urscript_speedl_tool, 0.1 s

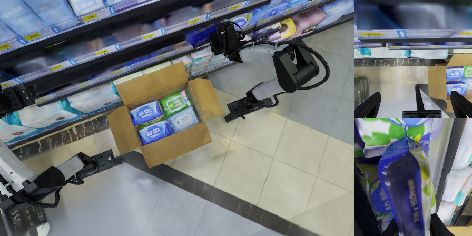R 167 888 551, -29 68 67, 27 73 -62, 35. L -530 650 182, -14 89 42, 93 -2 36, 94. Camera 1251, 0 98 18, 100 0 0

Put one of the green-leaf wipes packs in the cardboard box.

speedl(in_tool([0.005, 0.030, -0.132, -0.07, 0.05, -0.02]), a=5) # right
rq_move(187) # right
speedl(in_tool([0.000, 0.000, 0.000, 0.00, 0.00, 0.00]), a=5) # left
rq_move(0) # left
